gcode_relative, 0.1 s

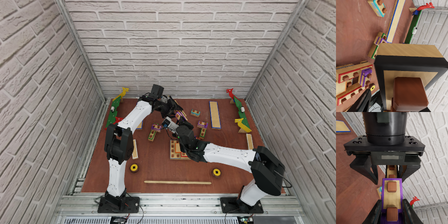R 364 -3 243, 98 8 -21, 22 -52 82, 31. L 439 2 216, 13 -81 -57, 23 -53 81, 50. Camera -118 65 903, 63 0 -78, 0 -100 0

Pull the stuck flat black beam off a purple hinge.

T1 G91 G1 X0.4 Y0.0 Z-0.2 A0.0 B0.0 C0.0 S0.0
T2 G91 G1 X0.0 Y0.0 Z0.0 A0.0 B0.1 C0.1 S50.3
